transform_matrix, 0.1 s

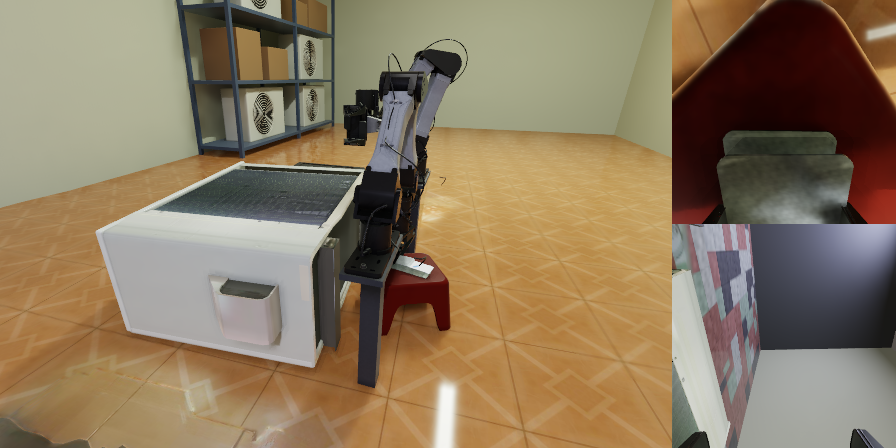R 175 -56 530, 0 100 -1, 2 1 100, 72. L 0 4 176, 0 1 -100, -23 -97 -1, 55. Camera -136 929 664, 31 -87 -39, -94 -33 0
right matrix: -1.000 0.017 -0.002 0.175 -0.002 0.008 1.000 -0.056 0.018 1.000 -0.008 0.530; gripper: 0.072
left matrix: 0.973 -0.229 0.000 0.000 -0.229 -0.973 0.015 0.004 -0.004 -0.014 -1.000 0.176; gripper: 0.055

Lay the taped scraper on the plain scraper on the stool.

right matrix: -1.000 0.019 -0.002 0.175 -0.002 0.008 1.000 -0.056 0.019 1.000 -0.008 0.529
left matrix: 0.973 -0.229 -0.006 0.005 -0.229 -0.973 0.024 0.006 -0.011 -0.022 -1.000 0.172; gripper: 0.044
